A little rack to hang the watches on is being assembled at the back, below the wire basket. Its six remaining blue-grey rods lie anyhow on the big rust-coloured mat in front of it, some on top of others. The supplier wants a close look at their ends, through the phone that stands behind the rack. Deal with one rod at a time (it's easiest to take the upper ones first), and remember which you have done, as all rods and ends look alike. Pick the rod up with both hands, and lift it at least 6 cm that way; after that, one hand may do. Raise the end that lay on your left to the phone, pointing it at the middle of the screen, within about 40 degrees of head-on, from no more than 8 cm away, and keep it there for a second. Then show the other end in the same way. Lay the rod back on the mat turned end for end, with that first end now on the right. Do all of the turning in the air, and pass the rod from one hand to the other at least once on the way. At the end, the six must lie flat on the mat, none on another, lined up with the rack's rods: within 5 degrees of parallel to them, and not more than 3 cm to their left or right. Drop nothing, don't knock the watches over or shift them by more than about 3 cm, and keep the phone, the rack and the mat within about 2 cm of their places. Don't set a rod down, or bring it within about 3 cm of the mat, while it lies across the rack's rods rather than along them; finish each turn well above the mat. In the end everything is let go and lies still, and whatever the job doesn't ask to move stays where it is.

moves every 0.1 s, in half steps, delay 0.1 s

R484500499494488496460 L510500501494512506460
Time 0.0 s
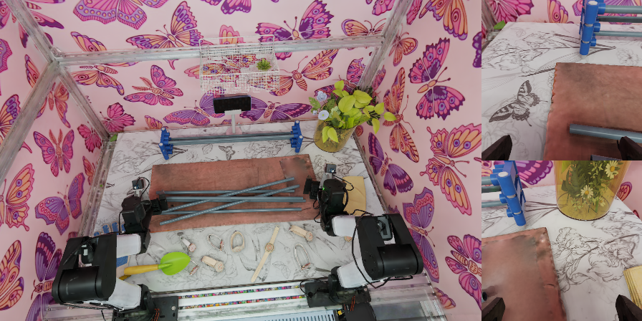C556 R574718374514545588599497486095 L413718363489546588599502512095

R470500496489478491460 L522500501489522511460
R440496494479458483460 L542494505479542521460
R418486495474442474474 L558484510474560526475
R390482493468422470483 L574484509466576532485
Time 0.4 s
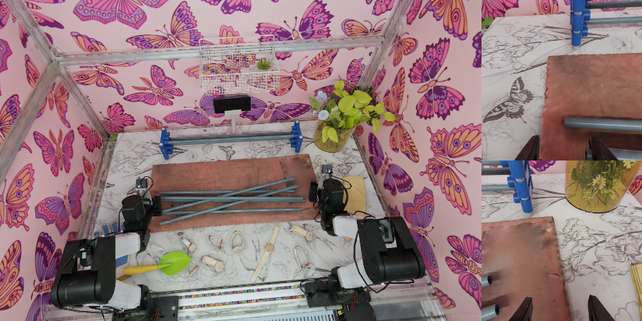C556 R569719373505553585600490500035 L417718364497552585600509498034

R377492480460412465500 L586496497458588537500
R368504466452404461500 L595512482449596539500
R365512453446400459500 L600518470445604541500
R365512443444396458500 L605524460441608540500
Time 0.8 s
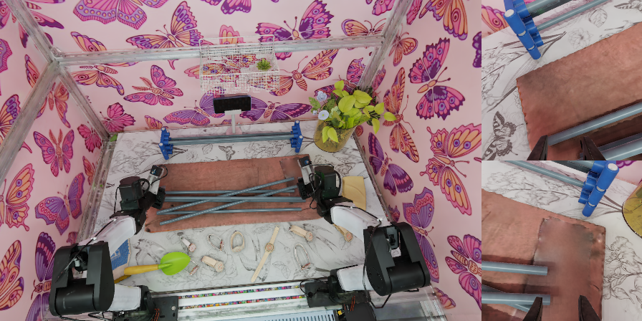C556 R549714373481567572587478545031 L428713367518567572586525456031

R372522436443396458500 L603530452437608540500
R380528426441396458500 L598532442437608538500
R389526419442398460500 L588526435440606536500
R403520420446404463500 L575522431442598532500
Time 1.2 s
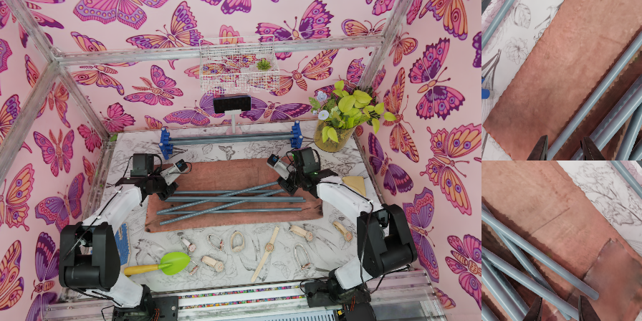C556 R529713370468586540549479585031 L442713366530586541547524415031

R415516419450410467500 L567518428446592531500
R439514424458426473500 L551516429452576525500
R456514429461438478500 L534514434459564521500
R482512439471460484500 L514514443467540514500
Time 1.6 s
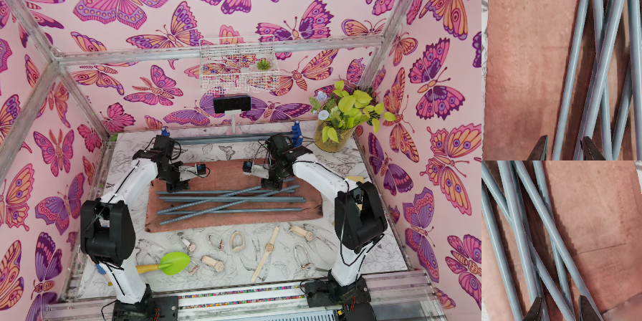C556 R515714365471595513511490599031 L451713362528595513507511401031

R495506454479476491500 L501510454475524508500
R502504462484486495500 L498510462482512505500
R498502474488492497500 L500506472486508501500
R495500480490494499500 L503506480490506501500
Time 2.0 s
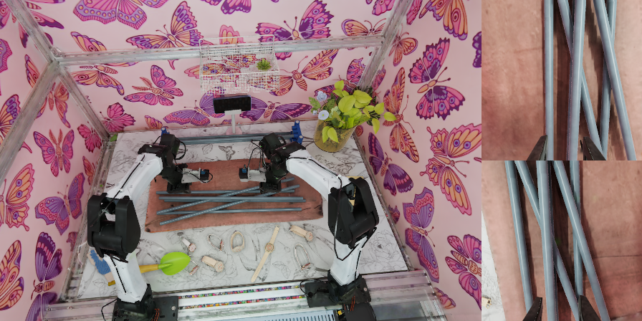C556 R516715361474597505502495600031 L450714359525597505499505400031

R493498484492494501500 L503504482490504499500
R493500488494496502500 L505504486492504499500
R493502490494496502500 L505504490494502500500
R496504494 L504502494
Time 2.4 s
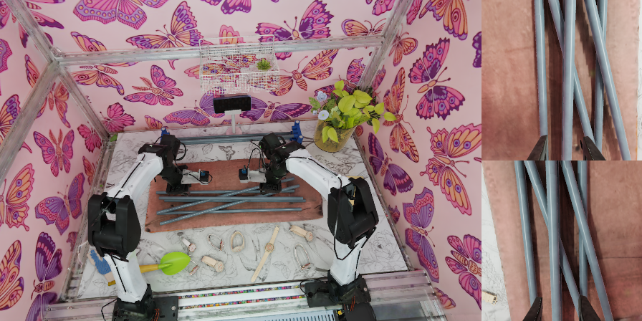C556 R515715359474596502500498600031 L450714357525597501497502400031

R498502498 L504500498
hold
hold
hold
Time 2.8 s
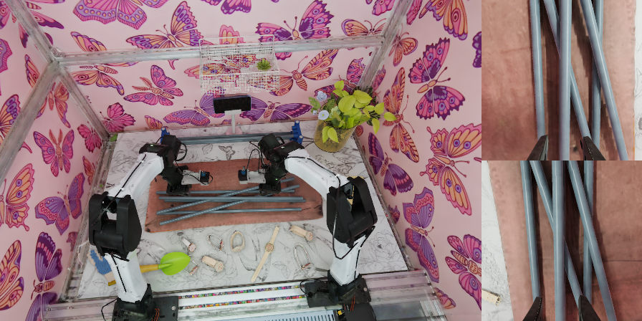C556 R515715359474596500500500600031 L450714357524597500497501400031

hold
R500520498 L510520499
R500542494 L518540497
R500560494 L518558497
R500566494 L510568497
R496558502 L502560502
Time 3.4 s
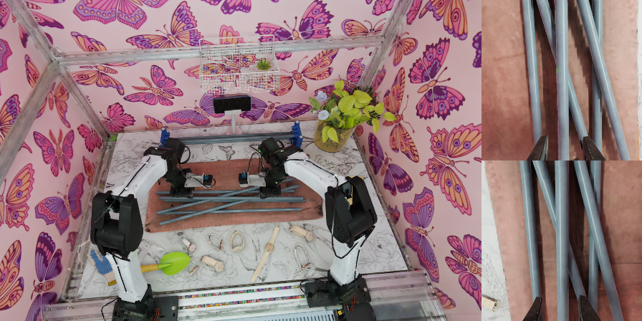C556 R515721358474597499499501600031 L453720355525597498494500400031

R496550506 L500550506
R496540504 L499536508504496498500
R498532504 L500528506502496498500
R500524500 L498522504
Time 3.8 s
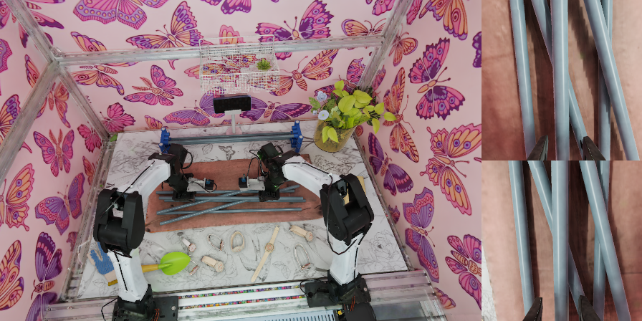C556 R515727358474596500499500600031 L453726356525597499494500400031

R500518498 L498518500
R502516496 L496514498
R502514496 L496512496
R502514494 L496512494
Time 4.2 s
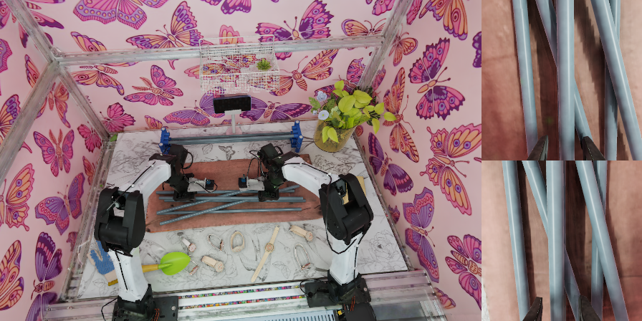C556 R514728359473596501500499600031 L453727357525597500494501400031

R502512494 L496512494
R502508496500500498469 L496512494498496500469
R500504498500500498469 L496508496498496500469
R500500500502500500488 L496504498500496500489
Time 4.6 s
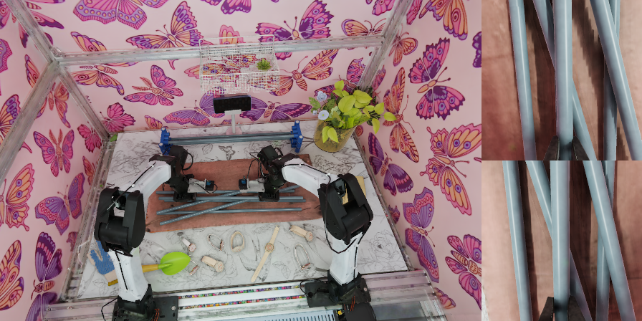C556 R515729358473596500499499600012 L453728356525597500495501400012

R500500500502500500489 L496504498500498500490
R500500500502500500489 L498504496500498500490
R500500500502500500489 L498504496
R500494500 L498498496
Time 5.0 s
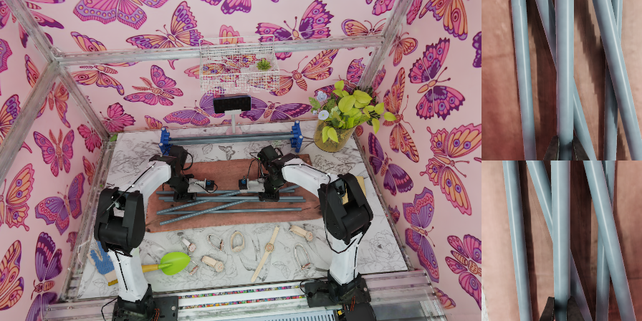C556 R515729358473596501499499600012 L453728356525597500496501400012

R500488500 L498492496
R500452500 L498456496
R500416500 L498420496
R500386500 L498390496
R502366502506500500490 L498368500
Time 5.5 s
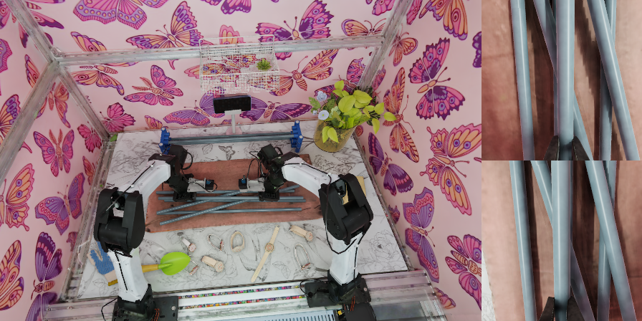C556 R514725358474596499499501600012 L453723356525597499496500400012

R504378496508500501490 L498380494506500500490
R505396490506498500490 L499398488
R505428488 L499430486
R504450492 L499450488
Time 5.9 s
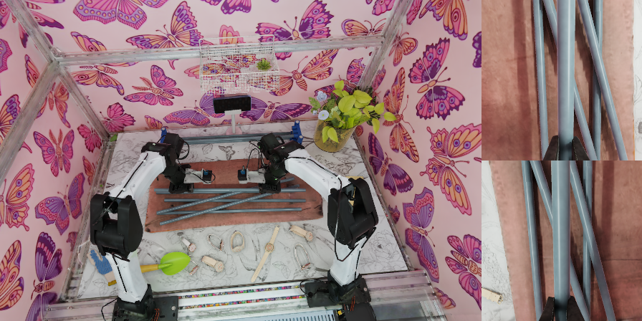C556 R514713358474597501500499600012 L453712357526597500496502400012

R504462494 L499462490
R504464496 L500464494
R506464500506498500490 L500464496506500500490
R506464500506498500490 L500464498506498500490
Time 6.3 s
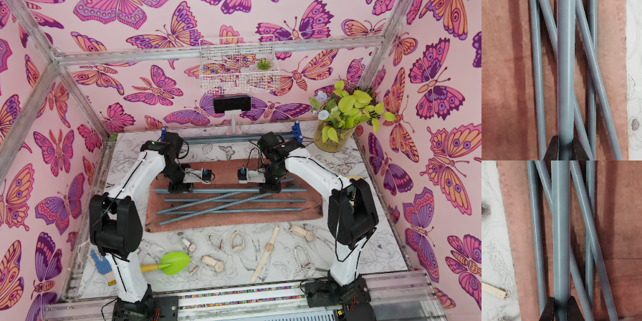C556 R514712357474597500500500600012 L453711356526597499496500400012

R504466502508498501490 L500466498506500500490
R504474504506500500490 L500474502506500500490
R504488504 L498488502
hold
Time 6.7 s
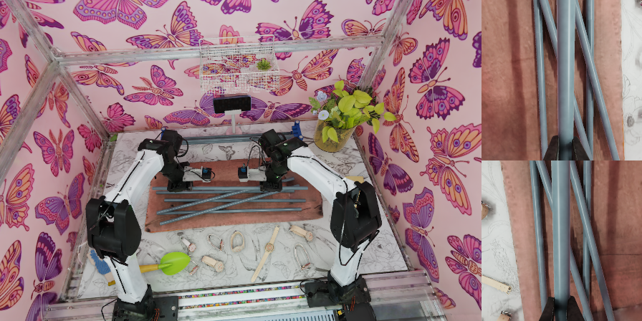C556 R515707357474597502499497600012 L453706356526597502496503400012

R502504502 L498504502
R502504502 L498504502
L498504502
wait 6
R502496496 L504482496500500502539
R506490492 L508462493500500502539
R503496486494518506490 L521446491498482494528
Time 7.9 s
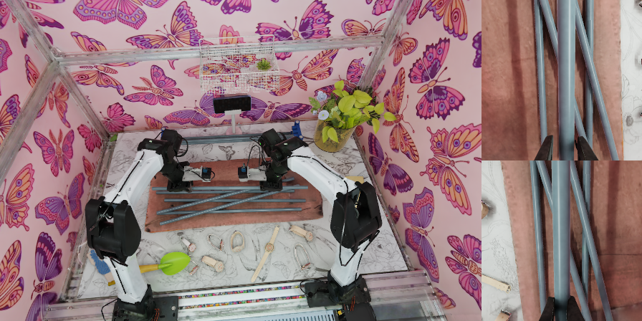C556 R515707357474597502498497600012 L453704355526597501496502400049

R499502480485536511490 L533440488495464486500
R492504473477558521490 L549446483487444477500
R478500475470572530490 L563446488484428467500
R466492474468584538490 L576456497480416461500
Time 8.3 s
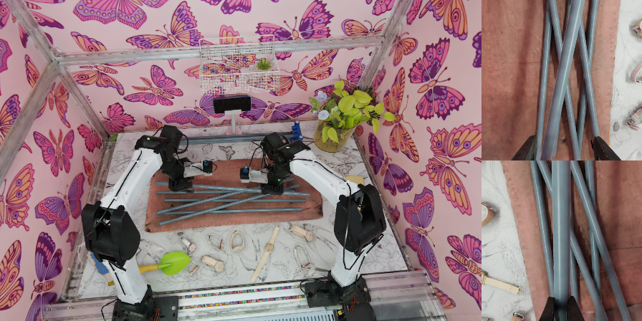C556 R516709354472596500512503599012 L457698355530595504513500401050

R455484475465590546490 L582468501479408455500
R449476475463594552490 L589478512475402452500
R445472477462594556490 L593478522475400448500
R441468480462592558490 L594474534477398446500
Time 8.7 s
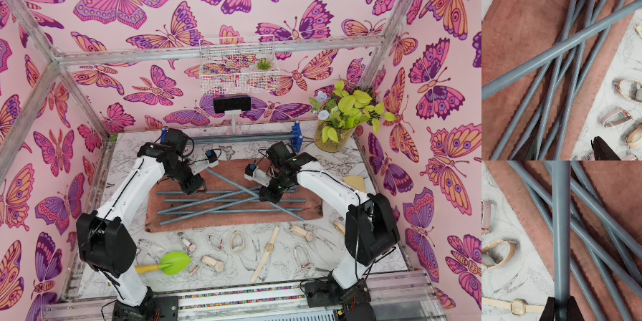C556 R513709348457590500548523585012 L469694353542590509551485415050

R437466482462590560490 L594474538477398444500
R431462484464584562490 L592472542477400444500
R431458488466582562490 L591470548479400445500
R434452494468574562490 L583474549483406447500
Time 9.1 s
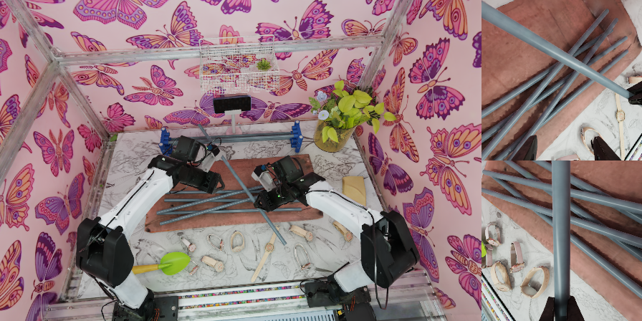C556 R508709341440579508570548553012 L482694356553582520578461450050

R436448498472568560490 L577476551485410451500
R442446504479556553490 L563478550491424457500
R447448509485546545490 L553476549494436464500
R461454518494532532490 L533480542500454474500
